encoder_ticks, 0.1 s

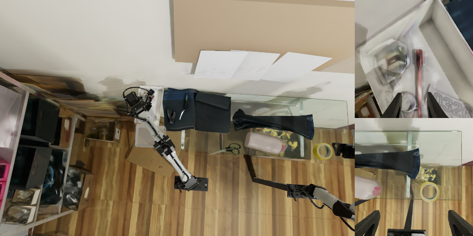R joints -13 76 98 -85 -7 -12, 268 -392 317, 47 2 -88, 2 -100 -1, 94. L joints 40 154 150 -67 23 68, 487 671 69, 47 -11 -87, -50 -85 -16, 34. Camera 124 442 1499, 19 2 -98, 7 -100 0
1898,2914,3159,1085,1967,1907,94,2502,3799,3752,1284,2309,2826,34

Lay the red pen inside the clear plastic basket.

1898,2914,3159,1085,1967,1907,94,2493,3838,3750,1311,2319,2813,34
